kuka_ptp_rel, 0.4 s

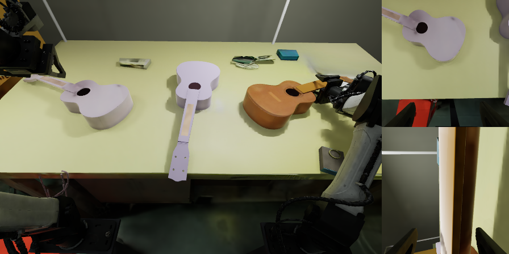R joints -33 147 99 31 -45 77, 597 -550 60, 95 21 -21, -20 -6 -98, 71. L joints 13 77 99 -83 6 12, 278 348 311, 50 1 -87, 1 -100 0, 80. Camera -85 -3 553, 65 1 -76, 2 -100 0

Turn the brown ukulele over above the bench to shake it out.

R: PTP_REL {A1 0.49, A2 0.23, A3 1.64, A4 -3.63, A5 2.37, A6 -1.00}
R: GRIP(68.2)
L: GRIP(80.1)
